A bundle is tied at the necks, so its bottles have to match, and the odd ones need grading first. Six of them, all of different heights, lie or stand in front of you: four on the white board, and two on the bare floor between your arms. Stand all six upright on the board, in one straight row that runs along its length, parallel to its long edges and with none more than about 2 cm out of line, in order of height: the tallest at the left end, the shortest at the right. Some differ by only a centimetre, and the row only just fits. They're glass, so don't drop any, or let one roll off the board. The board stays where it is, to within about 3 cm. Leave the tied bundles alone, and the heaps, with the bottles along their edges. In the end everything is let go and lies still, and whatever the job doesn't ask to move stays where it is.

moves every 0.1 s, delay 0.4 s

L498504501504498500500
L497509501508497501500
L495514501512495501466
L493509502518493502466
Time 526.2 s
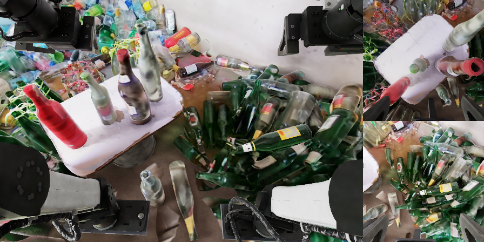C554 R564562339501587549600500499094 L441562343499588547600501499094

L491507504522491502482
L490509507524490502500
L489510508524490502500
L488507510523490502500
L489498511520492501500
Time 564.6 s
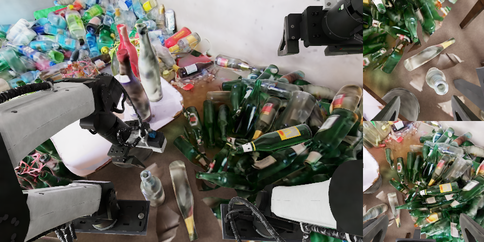C554 R564562339501587548600500499094 L475623309549587491473505404068

L499512490497501501500
L499511489497501501500
L499511489496501501500
L499509490496500501500
L499506491496500501500
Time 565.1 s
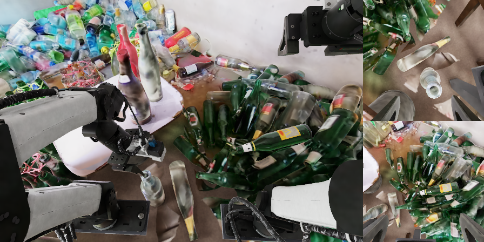C554 R564562339501587548600500499094 L475627306547587488472502404068

L499504491496500501500
L499503491496500501500
L499503490496500501500
L499503490495500501500
L499502491496500501500
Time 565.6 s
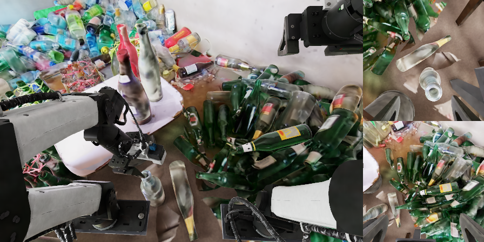C554 R564562339501587548600500499094 L475630306547587489472503404068

L499501493497500500500
L500501494497500500500
L500500495
L500500496
L500499496
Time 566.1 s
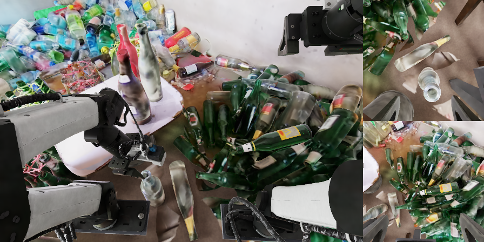C554 R564562339501587548600500499094 L475630305547588488472502404068

L500499497
L500500498
hold
hold
hold
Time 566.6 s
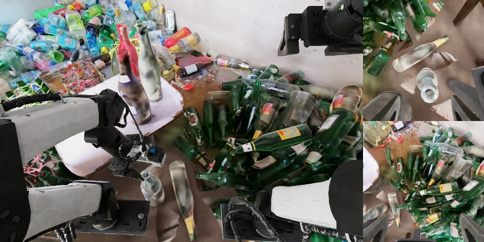C554 R564562339501587548600500499094 L475631304547587487472500404068

hold
L501511499
L502523498
L502533499
L503533508504500500500
L503529516508500499500
L503520519509499499500
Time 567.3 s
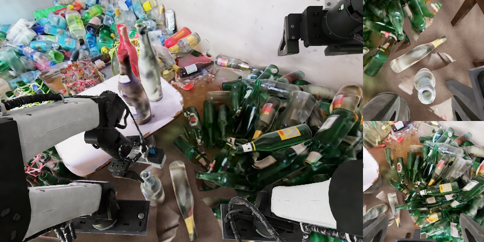C554 R564562339501587548600500499094 L474632302546587483471497404068

L502517519509499499500
L502515517509499499500
L502515514507499499500
L502513513507499499500
L502510514506499499500
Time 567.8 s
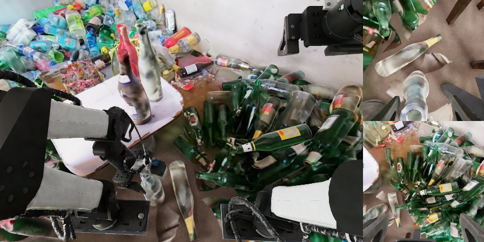C554 R564562339501587548600500499094 L475643298546586479471492405068

L502509513506499499500
L502510512506499499500
L502510511505499499500
L502508511505499499500
L502505512505499499500
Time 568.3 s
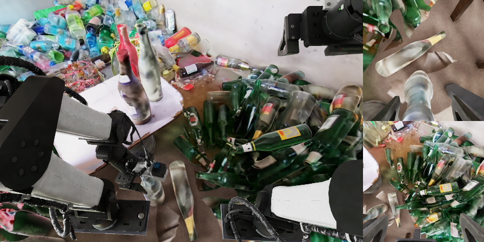C554 R564562339501587548600500499094 L475648299546587481471494405068

L502503511505499499500
L502502509505499499500
L502502508504499499500
L501501508504499499500
L501501508504499500500
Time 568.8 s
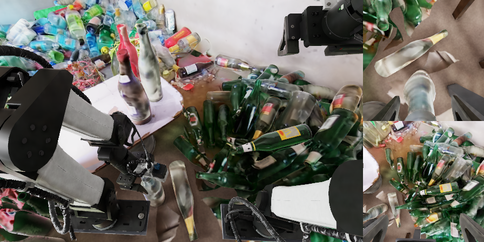C554 R564562339501587548600500499094 L475651300546587481471495405068

L501500506
L501500503
hold
hold
hold
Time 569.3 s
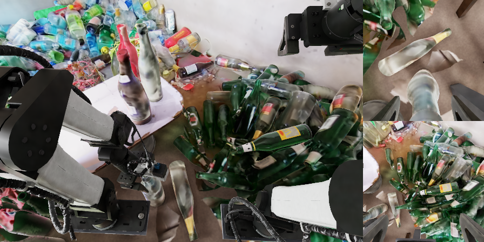C554 R564562339501587548600500499094 L475651302546587484471498404068

hold
hold
L500499501500501500460
L500499500500501500460
L500500500500500500460
L500500501500500500465
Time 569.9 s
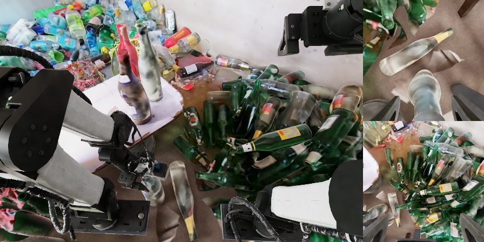C554 R564562339501587548600500499094 L475651302546587485472499404068

L500500500500500500465
L500500500500500500465
L502484505500500498490
L505468510
L507448513500500497490
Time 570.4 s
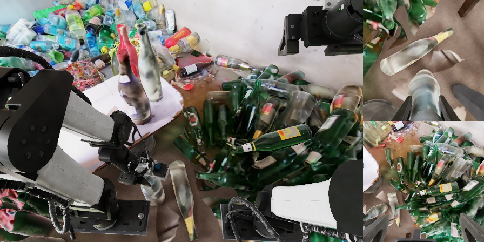C554 R564562339501587548600500499094 L475651302546587486472499404036

L508435516499500496490
L508427510496499496490
L507424501493499497490
L507423494489495497490
L507423492488491497490
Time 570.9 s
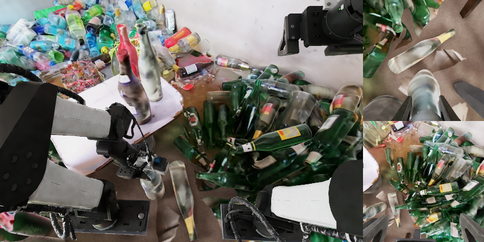C554 R564562339501587548600500499094 L475645305546588488471502404036

L506435493487484497490
L506446494487478497490
L506456497487474497490
L506460501488472496490
L506457507491471495490
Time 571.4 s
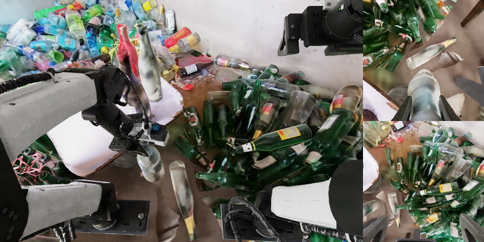C554 R564562339501587548600500499094 L477617313546588492475504403036

L505454511493471494490
L504450513495470494490
L503448513497470493490
L500447512498469493490
L498446511499469493490
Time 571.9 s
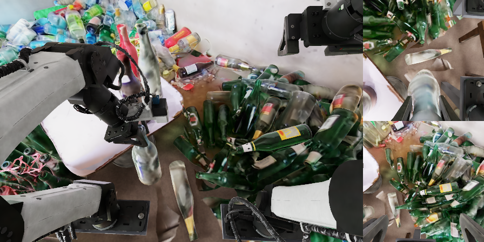C554 R564562339501587548600500499094 L477604313547588495504492400036

L494447511500469494490
L491449511501470496490
L484455512503470498490
L479459514504470501490
L473465517505470504490
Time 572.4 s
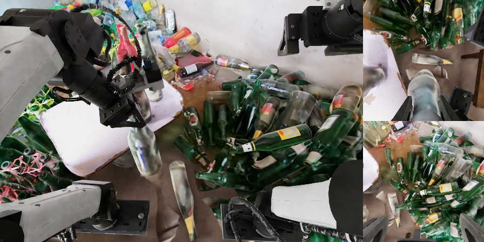C554 R564562339501587548600500499094 L475589318548587509537489408036

L469469521505471507490
L464474525506472509490
L459477530506473511490
L456481534506474512490
L454482537506475513490
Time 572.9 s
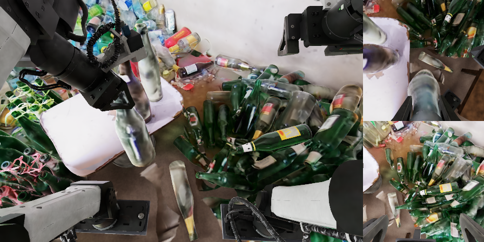C554 R564562339501587548600500499094 L469577321540589524567490426036

L463483532507481511490
L463481535509482511490
L462480540511482511490
L461479542512482512490
L460478550514482511490
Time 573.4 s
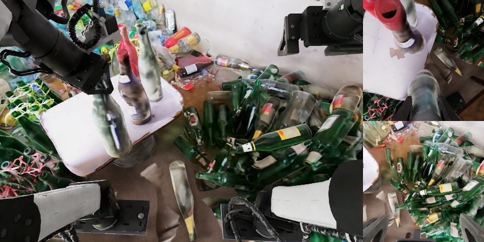C554 R564562339501587548600500499094 L456573327519593531586499449036

L461476554516482510490
L460474559517482509490
L467475550517486508490
L471476553517487506490
L475478556517488504490
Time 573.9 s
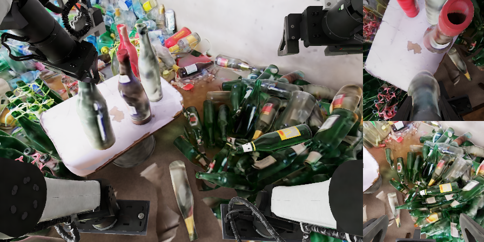C554 R564562339501587548600500499094 L446573335506595531594506465036

L475479564517487502490
L478479555517489503490
L483480552517491501490
L487480547516492499490
L490481547515493498490
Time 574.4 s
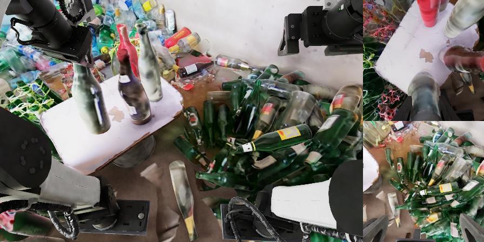C554 R564562339501587548600500499094 L440573348500594535597508478036

L491482546515494498490
L494482542515496498490
L496481538515497498490
L497480536515497498490
L498480535515498498490
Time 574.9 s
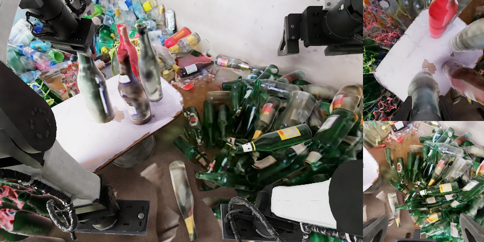C554 R564562339501587548600500499094 L438576359500593536599505486036

L498480534514498498490
L498479534514498498490
L498479534514498498490
L498479532514499499490
L497478529514499500490
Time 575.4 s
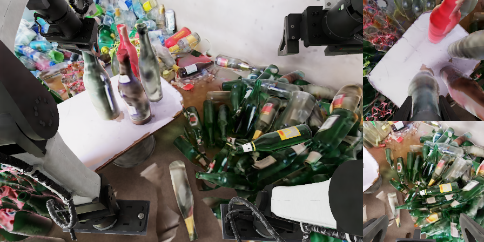C554 R564562339501587548600500499094 L438578363503593536599501490036

L496477527514499500490
L496476527514499501490
L496476527514499501490
L496477526514499501490
L497480523513500501490
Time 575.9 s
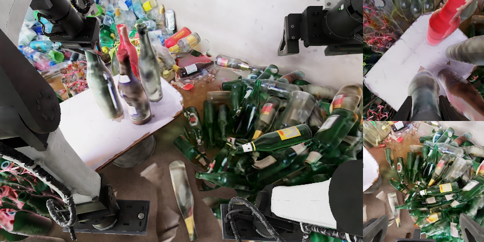C554 R564562339501587548600500499094 L439579365505593536600498491036

L497485518510500501490
L498490513507500501490
L498494508505500501490
L498498505
L499500502
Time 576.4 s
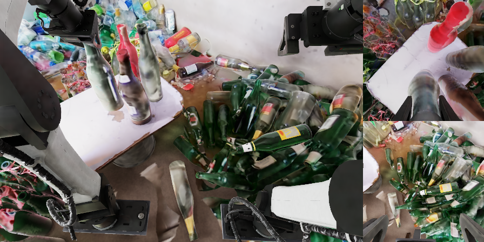C554 R564562339501587548600500499094 L438576369505590543600499491036

hold
hold
L500501499
L500502498
L500502499
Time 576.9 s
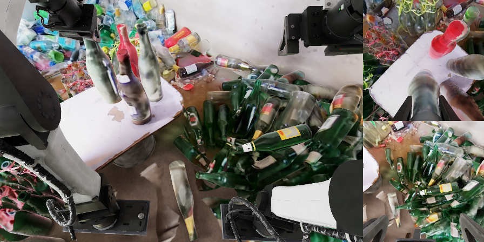C554 R564562339501587548600500499094 L438573372504588548600500491036

L500502499
L500502499
L500502499
L500502499
L499502507
L498502516
L497505526499500499490
L496504534
L496504531
L498504525
L499503519
L500503515
L500502514
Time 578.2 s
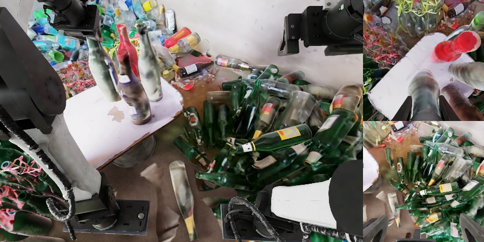C554 R564562339501587548600500499094 L437577380505589545600499491036

L501502512
L501502509
L502506507
L502510505
L502512503
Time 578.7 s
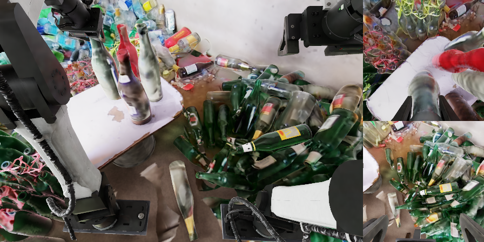C554 R564562339501587548600500499094 L436581385504589546600499491036

L503511502
L503510502
L502507503
L503506502
L503506502
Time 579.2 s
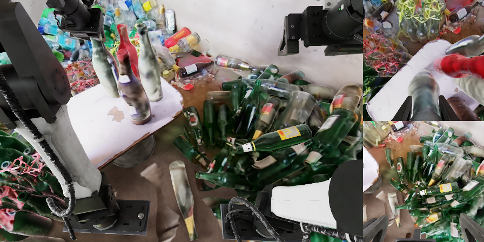C554 R564562339501587548600500499094 L435582387504588548600500491036

L502505502
L503505502
L503505502
L502506502
L502505502
L502505501
L502506500
L502505499
L502506498497500500490
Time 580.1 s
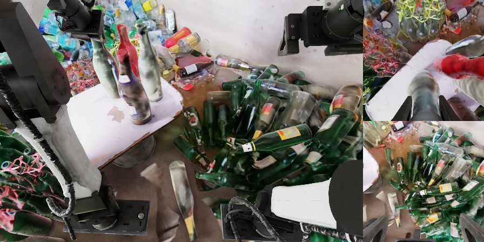C554 R564562339501587548600500499094 L435583387504588548600500492036

L501506497496500499490
L501506497496500499490
L501505497497500499534
L501505497497500499534
L501505497497500500529
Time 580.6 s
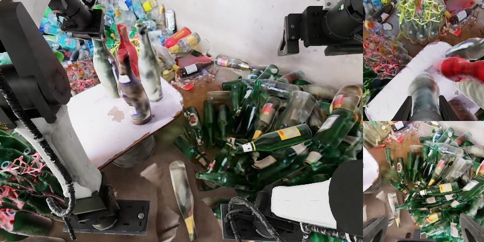C554 R564562339501587548600500499094 L436583388504587549600500492036

L498503495497500500500
L496500495
L496499495
L497499495
L498490491
L497480488
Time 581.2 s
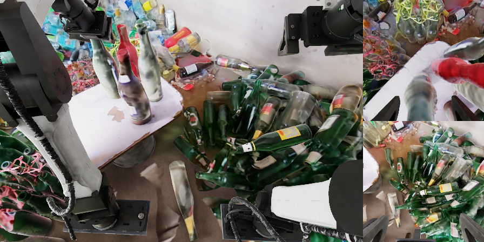C554 R564562339501587548600500499094 L437585389506588548600499491068

L496470485
L495464482
L495461477
L496457473
L504455468502501502500
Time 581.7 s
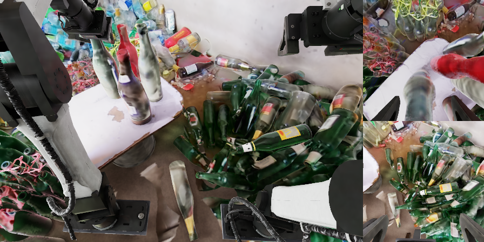C554 R564562339501587548600500499094 L437583387506589546600498491068

L512455463504502502500
L520462457505502502500
L525464455508503502500
L529471454508503502500
L527480456507501501500
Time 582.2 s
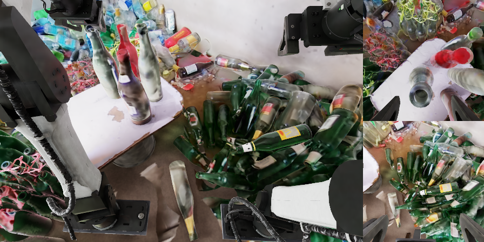C554 R564562339501587548600500499094 L436571381505589546600498492068

L523485460507500501500
L520488462508499501500
L511488475508499502500
L509488475509498502500
L508492473510498502500
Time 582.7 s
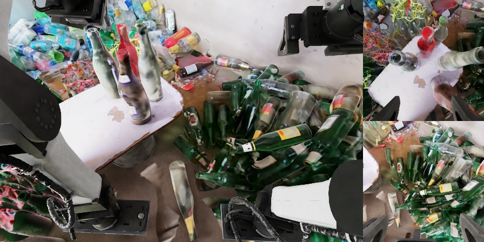C554 R564562339501587548600500499094 L448562365509586550599498486068

L512496466510499502500
L507491475510498502500
L504490480511498502500
L501496485510497501500
L502502483508498501500
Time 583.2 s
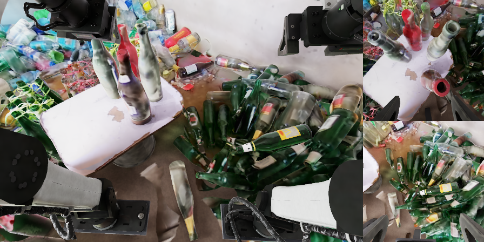C554 R564562339501587548600500499094 L456562351512585552598497482068

L500497487508498501500
L499496498509497502500
L497499507508497502500
L497503511507497502500
L496501511507497502500
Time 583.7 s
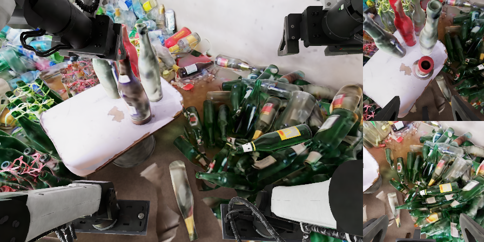C554 R564562339501587548600500499094 L460563340514582555598497480068

L496500511507497502500
L496499511507497502500
L496500511507497502500
L496499510507497502500
L496497508506497502500
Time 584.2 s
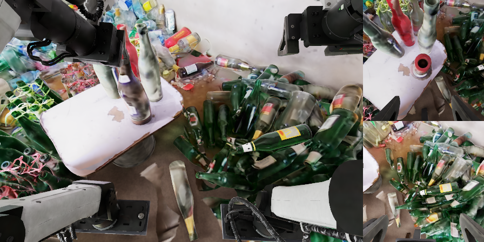C554 R564562339501587548600500499094 L461565341514581556598496480068

L496495507506497502500
L495494506506497503500
L495494506506497503500
L495494506506498503500
L496495505505498502500
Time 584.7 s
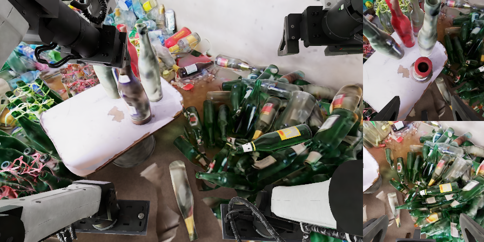C554 R564562339501587548600500499094 L461567342514581557598496480068

L497496502504498501500
L498496500503499500500
L499497499
hold
hold
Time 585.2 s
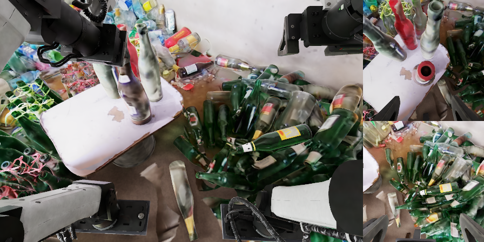C554 R564562339501587548600500499094 L460567344512580559598499482068

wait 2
L502510507
L505519515
L506526521
L506524524
L505521524
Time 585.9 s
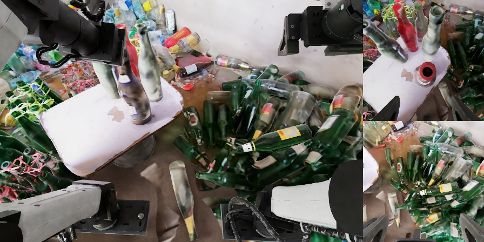C554 R564562339501587548600500499094 L460565344511578562598500483068

L504514520
L504511518
L503510516
L503511514
L502512512
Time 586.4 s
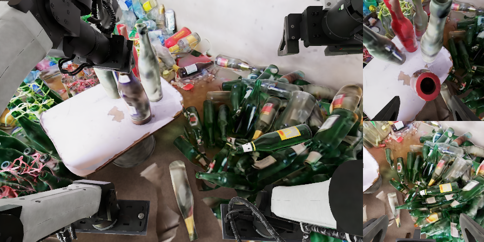C554 R564562339501587548600500499094 L461575349512579561598499482068

L502511511
L502511511
L502511510
L502510509
L502508507
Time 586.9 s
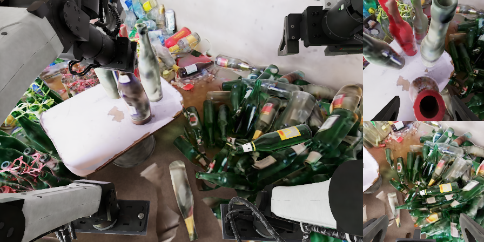C554 R564562339501587548600500499094 L462578353512577562598499482068

L502507505
L502506504
L501506503
L501506503
L501506503
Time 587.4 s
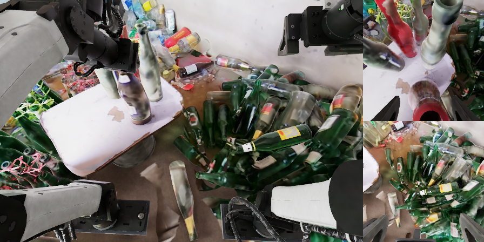C554 R564562339501587548600500499094 L462580355512577563598499482068

L501505503
L500503502
hold
hold
hold
